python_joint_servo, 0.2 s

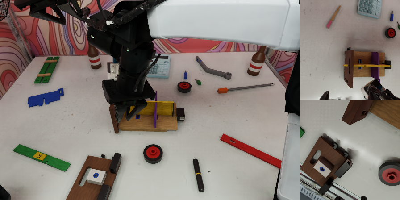R joints 57 107 98 -70 -11 33, 191 40 149, -5 25 -97, 41 -88 -25, 19. L joints -27 93 121 -84 0 -27, 315 148 341, 49 -25 -84, -5 -96 26, 41. Camera -127 -34 495, 74 2 -68, 0 -100 -3
right.servo_j([0.987, 1.859, 1.705, -1.219, -0.190, 0.569])
right.gripper.move(0.019)
left.servo_j([-0.468, 1.616, 2.107, -1.473, -0.001, -0.478])
left.gripper.move(0.041)

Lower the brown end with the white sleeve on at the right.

right.servo_j([1.047, 1.948, 1.856, -1.305, -0.180, 0.819])
left.servo_j([-0.439, 1.544, 2.212, -1.456, 0.031, -0.465])
left.gripper.move(0.042)
